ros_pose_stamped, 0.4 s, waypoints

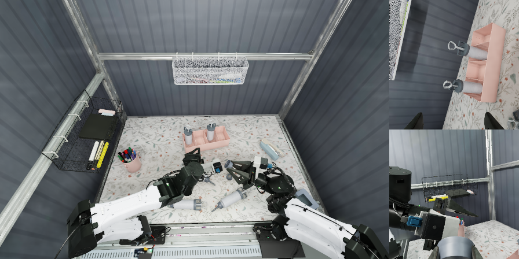R 182 -74 306, 35 88 31, 94 -34 -8, 31. L 258 45 266, 90 -32 -30, -39 -26 -88, 59. Camera -127 74 900, 64 -1 -77, -2 -100 0
right_pose: {position: {x: 0.1824, y: -0.0745, z: 0.3063}, orientation: {x: -0.498, y: -0.310, z: -0.651, w: 0.482}}
right_gripper: {position: 0.0313}
left_pose: {position: {x: 0.2575, y: 0.0453, z: 0.2657}, orientation: {x: -0.582, y: 0.557, z: -0.541, w: 0.241}}
left_gripper: {position: 0.0590}

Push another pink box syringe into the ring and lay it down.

right_pose: {position: {x: 0.1976, y: -0.0749, z: 0.2804}, orientation: {x: -0.550, y: -0.303, z: -0.652, w: 0.426}}
right_gripper: {position: 0.0204}
left_pose: {position: {x: 0.3058, y: 0.0600, z: 0.2380}, orientation: {x: -0.685, y: 0.382, z: -0.600, w: 0.158}}
left_gripper: {position: 0.0596}
